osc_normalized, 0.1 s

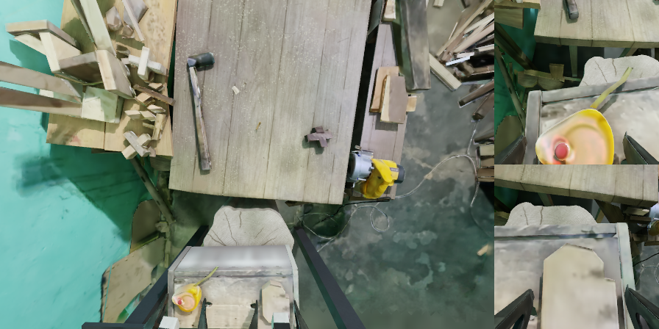R 131 -77 19, 59 1 -81, 2 -100 1, 84. L 140 140 24, 70 -7 -71, -10 -99 0, 87. Camera 492 -31 500, -5 4 -100, 0 -100 -4

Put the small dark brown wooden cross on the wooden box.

[0.001, 0.002, 0.012, 0.004, -0.001, 0.000, -0.86, -0.003, 0.000, 0.007, -0.001, 0.004, -0.004, -0.92]
